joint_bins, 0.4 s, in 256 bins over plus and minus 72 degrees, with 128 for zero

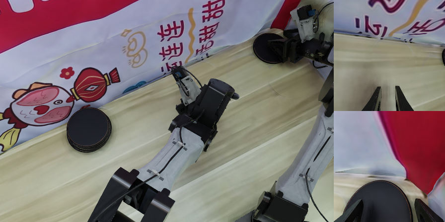R joints -55 136 87 -7 -57 -40, 407 -566 26, 86 23 -45, 17 -97 -17, 74. L joints -60 133 94 -6 -22 -53, 353 -248 49, 66 -37 -66, -11 -91 41, 22. Camera 54 5 817, 35 -19 -92, -47 -88 0

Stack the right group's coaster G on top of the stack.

127 133 127 129 129 127 207 128 128 128 128 128 128 60
